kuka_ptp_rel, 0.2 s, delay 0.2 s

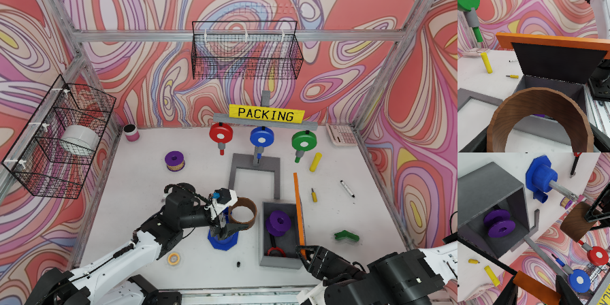R joints 105 43 48 -69 48 -65, 82 -129 224, 64 48 -60, 9 73 68, 36. L joints -35 63 28 15 43 13, 200 26 208, 18 -95 -25, -98 -19 1, 80. Camera -114 67 872, 63 -1 -78, -2 -100 0

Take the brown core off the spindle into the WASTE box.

R: GRIP(35.1)
L: PTP_REL {A1 -5.07, A2 8.97, A3 1.61, A4 5.67, A5 -1.59, A6 -0.52}
L: GRIP(39.4)
